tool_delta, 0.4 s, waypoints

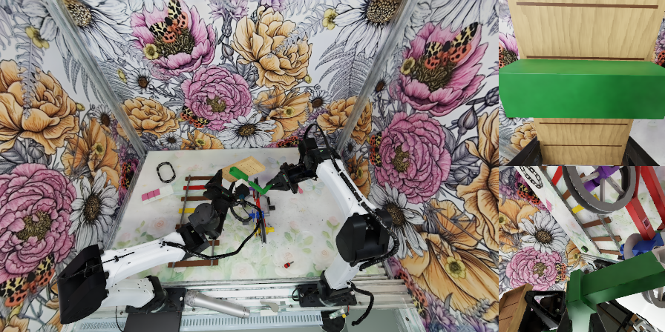R 75 627 422, -82 57 -1, 48 68 -55, 14. L -78 563 411, 18 -8 98, 67 74 -7, 66. Camera 885, 0 77 63, 100 0 0

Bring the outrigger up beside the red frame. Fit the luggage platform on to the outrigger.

R501500500500500500486 L499525502501502500458
